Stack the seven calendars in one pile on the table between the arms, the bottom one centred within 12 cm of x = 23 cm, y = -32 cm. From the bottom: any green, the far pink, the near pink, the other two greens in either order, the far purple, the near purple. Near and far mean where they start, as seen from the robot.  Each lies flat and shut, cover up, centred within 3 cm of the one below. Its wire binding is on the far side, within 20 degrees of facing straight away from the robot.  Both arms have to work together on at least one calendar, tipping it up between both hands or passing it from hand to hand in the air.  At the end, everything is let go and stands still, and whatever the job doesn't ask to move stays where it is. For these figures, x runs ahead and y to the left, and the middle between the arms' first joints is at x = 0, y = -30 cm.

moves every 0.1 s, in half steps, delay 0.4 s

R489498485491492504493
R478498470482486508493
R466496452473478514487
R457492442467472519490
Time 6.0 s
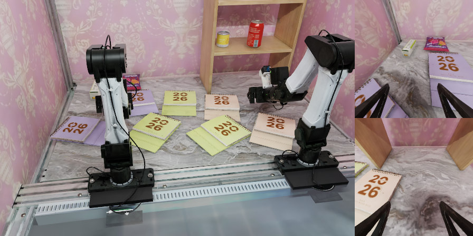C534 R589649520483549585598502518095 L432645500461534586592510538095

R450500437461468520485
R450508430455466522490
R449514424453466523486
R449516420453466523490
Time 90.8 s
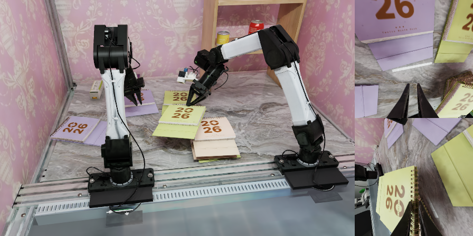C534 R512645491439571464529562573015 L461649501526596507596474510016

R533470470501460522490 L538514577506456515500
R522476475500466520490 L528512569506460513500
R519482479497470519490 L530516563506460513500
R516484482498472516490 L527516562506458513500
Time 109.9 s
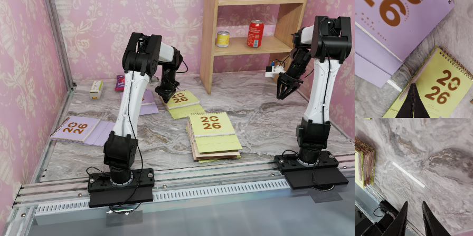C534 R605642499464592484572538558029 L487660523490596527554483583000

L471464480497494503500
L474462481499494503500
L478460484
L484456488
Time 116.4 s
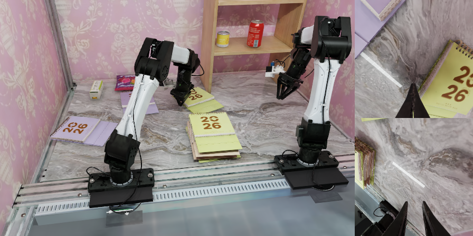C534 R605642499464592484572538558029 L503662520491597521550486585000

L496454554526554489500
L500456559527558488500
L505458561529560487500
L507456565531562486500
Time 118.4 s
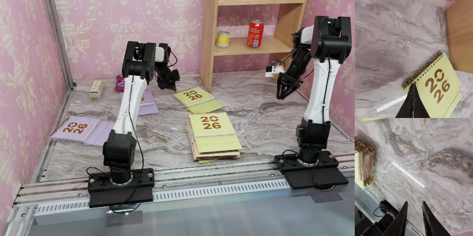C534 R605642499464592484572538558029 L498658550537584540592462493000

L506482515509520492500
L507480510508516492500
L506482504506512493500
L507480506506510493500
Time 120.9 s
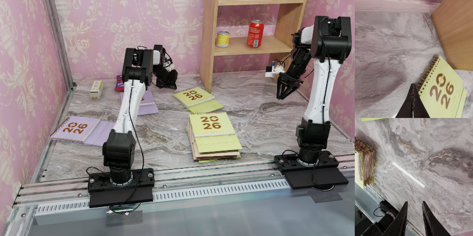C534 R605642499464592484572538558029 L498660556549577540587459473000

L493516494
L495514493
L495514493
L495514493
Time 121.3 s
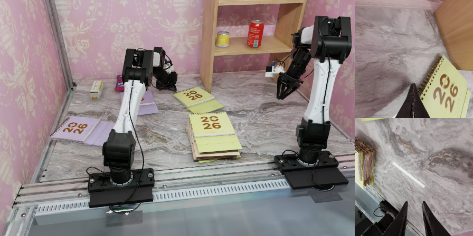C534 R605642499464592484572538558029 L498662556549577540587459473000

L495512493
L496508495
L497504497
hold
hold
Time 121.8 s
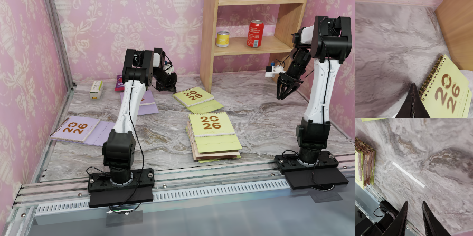C534 R605642499464592484572538558029 L498663556549578540587459473000

hold
L503498481493504499500
L511494465485508496500
L518494446482512495500
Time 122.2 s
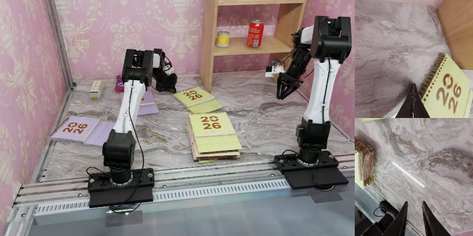C534 R605642499464592484572538558029 L498664556549578539587459473000

L526492430480514494500
L532492418477514493500
L535490415478512494500
L535490421482510495500
L539490424487508495500
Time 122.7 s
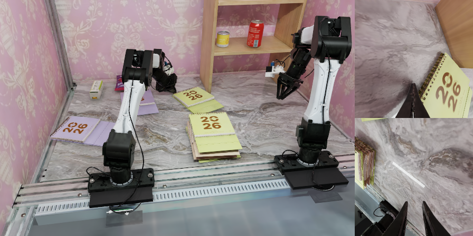C534 R605642499464592484572538558029 L498664554550578538586458472000

L537488444489508496500
L531488462491506495500
L513476494494504496500
L497466512494504496500
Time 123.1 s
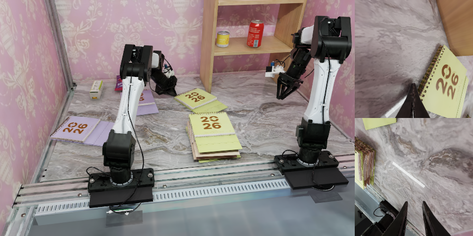C534 R605642499464592484572538558029 L498664545552579532585455472000

L498444514494504496500
L506432508496504495500
L505440491493504494500
L507448486491504495500
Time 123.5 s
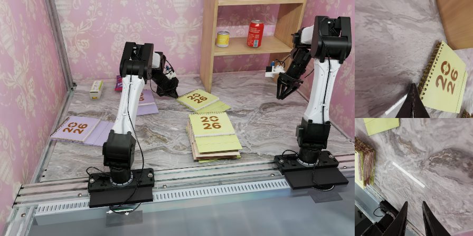C534 R605642499464592484572538558029 L500664542553580529585455472000

L516456491500508489514
L525460498507514482507
L538474501515520474509
L545478508523526468500
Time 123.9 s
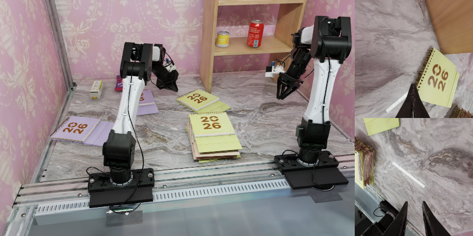C534 R605642499464592484572538558029 L500656544552580528585455472000

L549480513529528466512
L552472519530528465508
L546472519528524468505
L540478517523522472507
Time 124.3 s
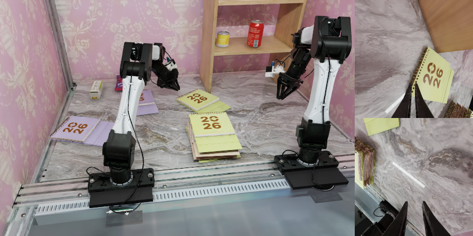C534 R605642499464592484572538558029 L502655544558577526581450467009

L535488511518520477506
L531494506516518478500
L527492506513514481500
L527490506513516481505
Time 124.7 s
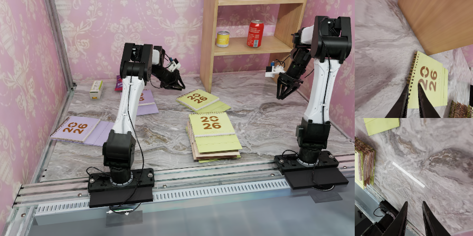C534 R605642499464592484572538558030 L507654546570566528570445454020

L529490507513516481505
L526490504512514482500
L521484504511512484500
L517480504508510488500
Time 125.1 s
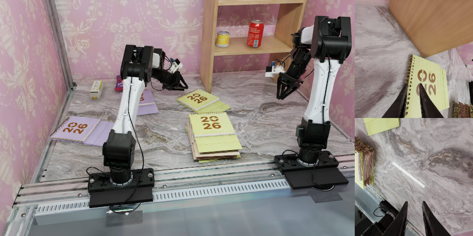C534 R605642499464592484572538558030 L510655547576559527563444447025

L515482500507508490500
L513486499505508491500
L512486501505506491500
L511488500504506494500
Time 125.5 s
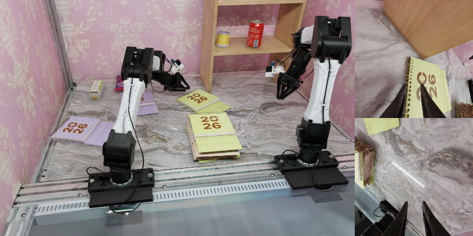C534 R605642499464592484572538558030 L512656547579555527559443443028

L507492501
L504494500
L503494503
L503494501
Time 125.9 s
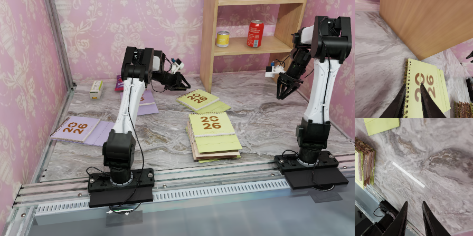C534 R605642499464592484572538558030 L512655547581552526556442441028

L501494502
hold
hold
L497514503498498501500
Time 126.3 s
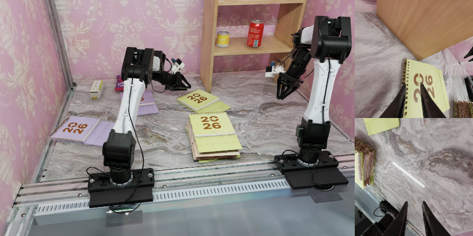C534 R605642499464592484572538558030 L513654547583551525554441440028

L494532507
L493544505
L495550504
L495544502499496503500
L495538502500496504500
L497534497499496507500
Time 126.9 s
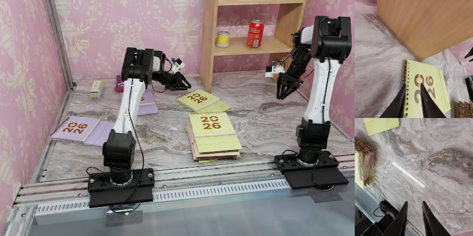C534 R605642499464592484572538558030 L513656548583550525554442439028

L498538495495496509500
L498542490494496511500
L499544487492496512500
L498544486492496512500
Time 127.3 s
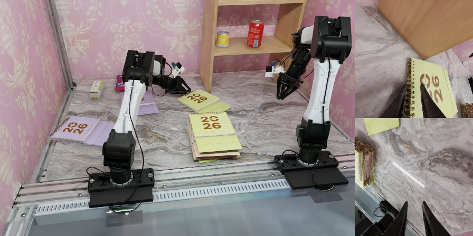C534 R605642499464592484572538558030 L513660548583550525554442439028

L502542484491496510500
L500540485491498510500
L497538484491496508500
L497538484491496508491
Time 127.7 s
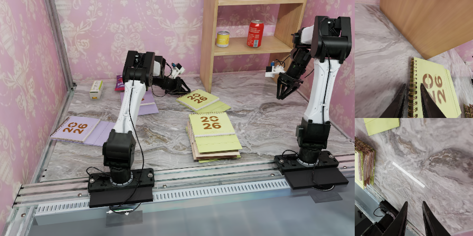C534 R605642499464592484572538558030 L513661549582552526555443439028

L497538484491496508491
L497536484489496509494
L497534484488496507500
L497534484488496507500
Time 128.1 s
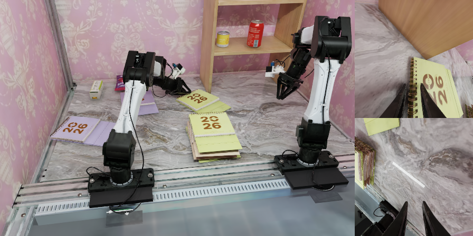C534 R605642499464592484572538558030 L513662549581552527556445438028

L497532484490496507500
L498530486490498507480
L498530486488498507480
L498528486488496507485
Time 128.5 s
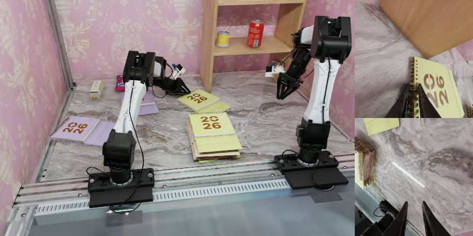C534 R605642499464592484572538558030 L513663549581552527556445438020

L498528486488496507485
L498528486488496507485
L496528486488496507490
L496528486488496507490
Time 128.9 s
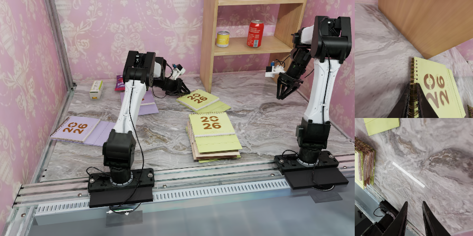C534 R605642499464592484572538558030 L513663549581552527556446437015

L493514490490498502490
L490502493491498500490
L488492497491498495490
L487482499492498492490
L487482499492498492490
L487484499493498494490
L488484499493498494490
L488484499493498494490
L488484499493498494490
L488484499493498494490
L492484497493498494490
L494484496493498494490
L495486498496498495490
L496486500
L497486503
L497486503
L498486505
L499488507
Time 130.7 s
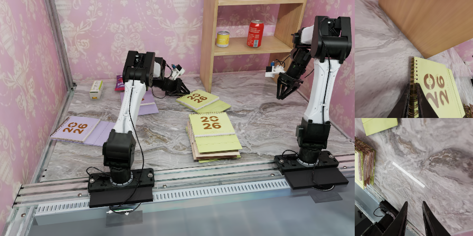C534 R605642499464592484572538558030 L513663548582551526555442440015

L500488509506500499490
L501488508506500499490
L501488508506500499490
L501488508506502499490
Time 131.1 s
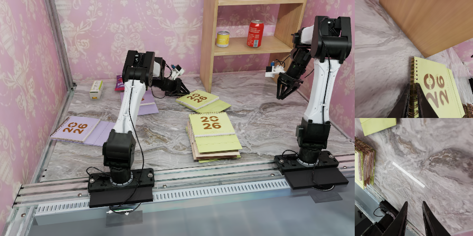C534 R605642499464592484572538558030 L513663547582552525555441441015

L501490506506502499490
L501490506
L501458506
L501426506
L501382506
L504342509510502498490
L510352513515504495490
L519352487517510495490
L525366456513518494490
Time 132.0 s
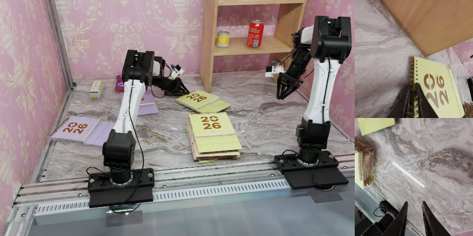C534 R605642499464592484572538558030 L512661546581554524557439444015

L534404428509524496490
L540432412510530493490
L544458402510534493490
L545468428511532491490
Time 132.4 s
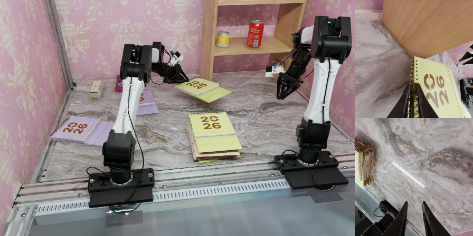C534 R605642499464592484572538558030 L511644547580554525558440444015

L547468429513532490490
L547460427514534487490
L547458409514536487490
L545450432515530485490
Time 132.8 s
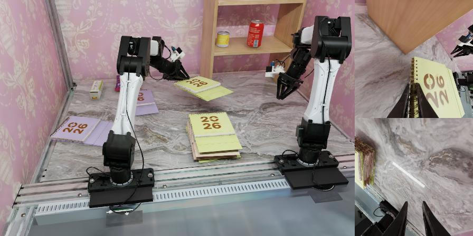C534 R605642499464592484572538558030 L512638535580557518555440441015

L547452429515530485490
L546456425513532485490
L546462410511534484490
L541462429511530484490
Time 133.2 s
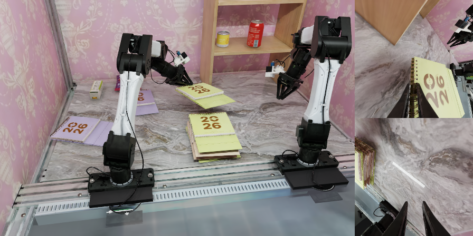C534 R605642499464592484572538558030 L515639526581558509550440437015

L542462427511530484490
L542462422510530483490
L545464408508534483490
L540464428508528483490
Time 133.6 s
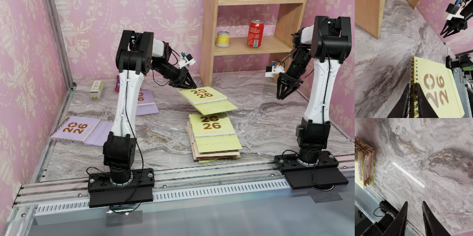C534 R605642499464592484572538558030 L519638513581558500542441431015

L542462427508528483490
L540466421506528484490
L537468425504526483490
L538468428504526483490
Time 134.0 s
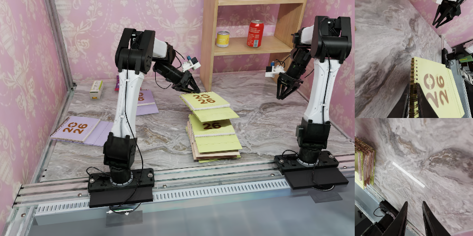C534 R605642499464592484572538558030 L522637502581558491534442426015

L537470431504526483490
L531484447504520483490
L526496465504514483490
L520506480504510483490
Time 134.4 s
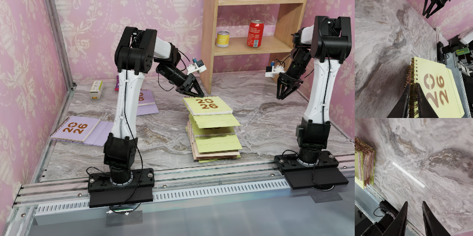C534 R605642499464592484572538558030 L525636492579559484527442423015

L521510493505508482490
L523512497509508481490
L523516498510508483490
L523518497511508484490
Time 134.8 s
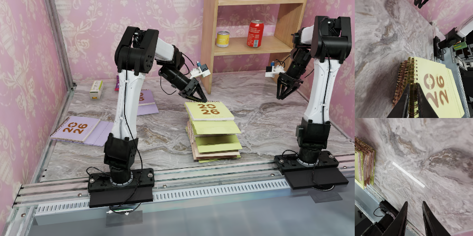C534 R605642499464592484572538558030 L527637485578559478522442422015

L523516498511508484490
L523516498509508485490
L523514498510508487490
L523512498508508488490
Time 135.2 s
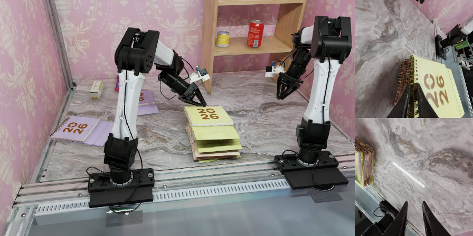C534 R605642499464592484572538558030 L526642485578558479522443421015

L521514497506508489490
L520512496504508489490
L519512494502508490490
L518512492500508491514
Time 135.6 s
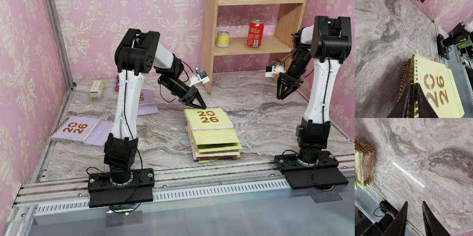C534 R605642499464592484572538558030 L527645485579558481521446419015

L516510493500508491506
L516510493500508491505
L516510493500508491500
L516512493500508491500
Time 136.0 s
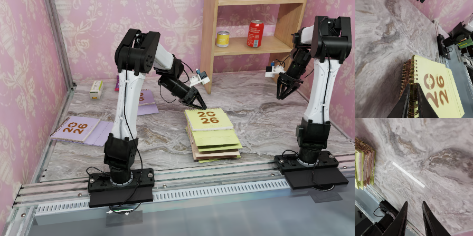C534 R605642499464592484572538558030 L527645485580558482520446418015

L515512494501506493500
L509512496500504496500
L504504500501502497507
L503496503502502499507
